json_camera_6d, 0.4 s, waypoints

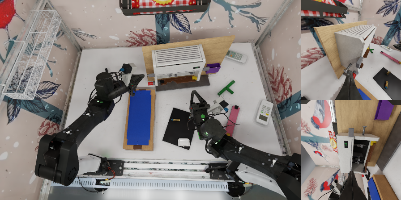R 186 -30 692, -15 -91 37, 11 36 93, 0. L -38 -107 742, 80 -49 36, 60 70 -38, 0. Camera 853, -8 -39 -92
{"right": {"position": [0.186, -0.030, 0.692], "rotation": [0.982, -0.183, -0.044, 0.109, 0.361, 0.926], "gripper": 0.000}, "left": {"position": [-0.038, -0.107, 0.742], "rotation": [0.067, -0.524, -0.849, 0.602, 0.700, -0.385], "gripper": 0.000}}

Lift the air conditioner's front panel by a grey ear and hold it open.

{"right": {"position": [0.182, -0.052, 0.684], "rotation": [0.987, -0.161, -0.001, 0.056, 0.335, 0.940], "gripper": 0.000}, "left": {"position": [-0.037, -0.119, 0.729], "rotation": [0.054, -0.481, -0.875, 0.606, 0.713, -0.354], "gripper": 0.000}}
